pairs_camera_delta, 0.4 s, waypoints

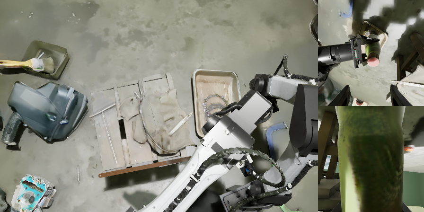R 201 73 850, -72 48 50, 46 87 -16, 56. L 179 61 677, 24 1 97, -85 48 20, 60. Camera 1094, 1 -28 -96

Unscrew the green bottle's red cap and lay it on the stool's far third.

R: position x=-1 y=+10 z=-16 rotation rx=-0.5 ry=-0.7 rz=+0.1 grip=-41 | L: position x=+4 y=+2 z=+18 rotation rx=-1.4 ry=-1.9 rz=+1.2 grip=+1
